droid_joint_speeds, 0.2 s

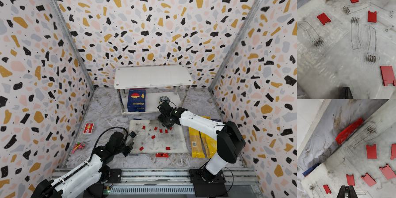R joints 42 97 70 -40 7 84, 307 -53 117, 38 18 -91, -61 -69 -40, 5. L joints -32 43 10 -12 12 12, 179 147 59, 47 -55 -69, -75 -66 1, 0. Camera -127 57 864, 65 -2 -76, -1 -100 1

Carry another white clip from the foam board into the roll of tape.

[-0.33, -0.02, -0.27, 1.59, 0.19, -1.17, 1.00, 0.00, 0.00, 0.00, 0.00, 0.00, 0.00, 1.00]
